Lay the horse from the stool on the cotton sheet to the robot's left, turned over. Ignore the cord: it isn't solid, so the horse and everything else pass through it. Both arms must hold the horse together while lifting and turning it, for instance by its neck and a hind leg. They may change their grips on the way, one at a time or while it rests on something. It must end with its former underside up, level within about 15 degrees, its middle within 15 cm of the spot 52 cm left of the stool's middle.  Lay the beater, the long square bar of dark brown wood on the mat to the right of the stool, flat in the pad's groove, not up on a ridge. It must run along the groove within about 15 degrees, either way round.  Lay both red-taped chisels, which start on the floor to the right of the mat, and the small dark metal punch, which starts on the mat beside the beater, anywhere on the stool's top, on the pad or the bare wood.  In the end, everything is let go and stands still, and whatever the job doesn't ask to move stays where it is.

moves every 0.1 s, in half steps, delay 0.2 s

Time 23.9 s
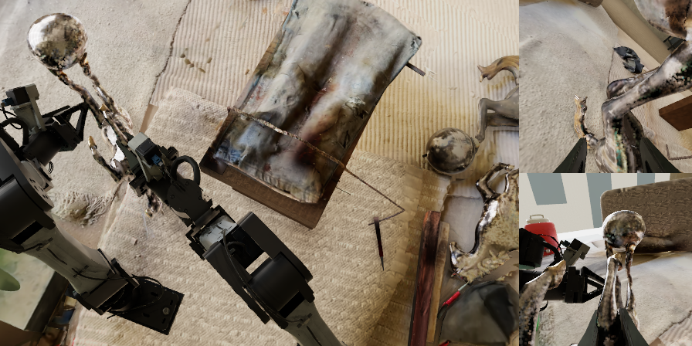C574 R432742340429494570569508571019 L407763366541535584579440486049

R496506501503500493490 L510516518493494495500
R496504501505500495490 L508512519496496499500
R496502501505500495490 L510514518493496497500
R496504501503500495490 L510514518493496497500
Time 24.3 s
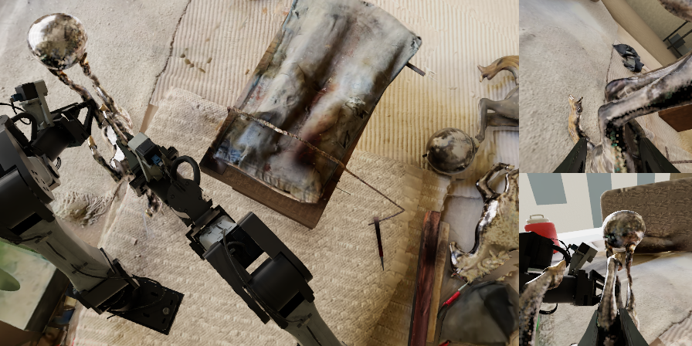C574 R432742340429494570569508571019 L409765368542536584578439488049

R496506501503500493490 L508512517496496499500
R496504501505500495490 L505510513494496499500
R496502501505500495490 L504510509494496499500
R496504501505500495490 L504508507496496499500
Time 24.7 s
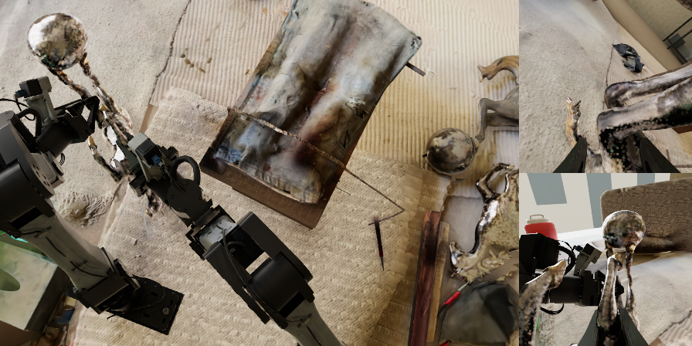C574 R432742340429494570569508571019 L409766370542536584578438488049

R496504501503500495490 L505510503493496497500
R496506501503500493490 L505508503493496497500
R496504501503500495490 L505508503494496499500
R496504501505500495490 L505508503496496499460
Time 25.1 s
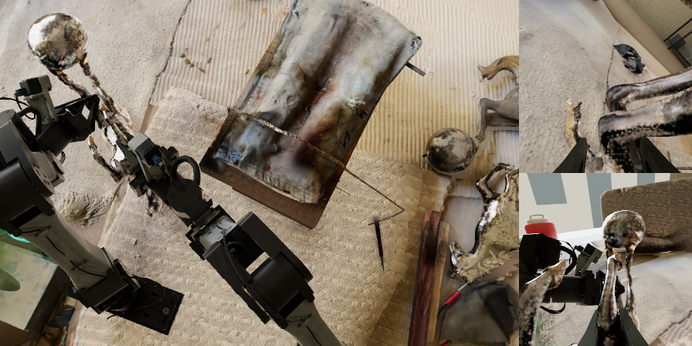C574 R432742340429494570569508571019 L409766370541536584578438488049

R496504501505500495490 L504506501496498499460
R496504501503500495490 L500506498496496499469
R496506501503500493490 L498508498496496501469
R496504501505500495490 L498506498496496501469
